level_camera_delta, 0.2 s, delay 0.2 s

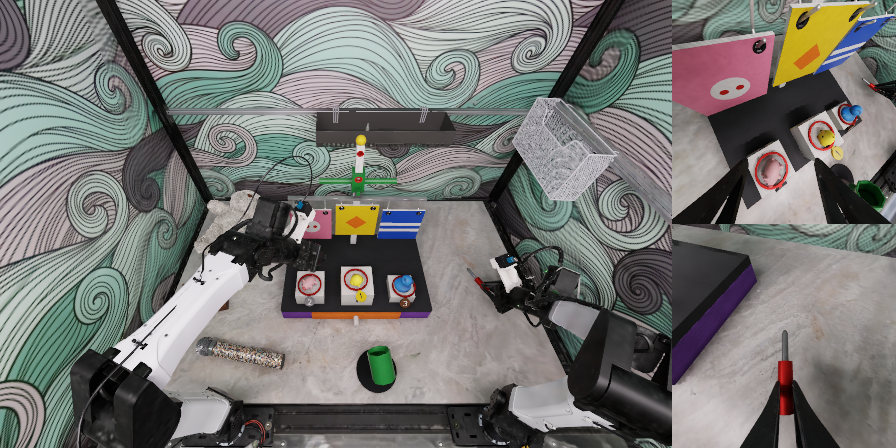R 435 726 382, -34 64 69, 91 5 41, 15. L -63 569 394, 47 74 48, 85 -23 -47, 68. Camera 792, 0 76 65, 100 0 0

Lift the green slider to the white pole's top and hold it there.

R404409480492510541485 L509414549493436443485
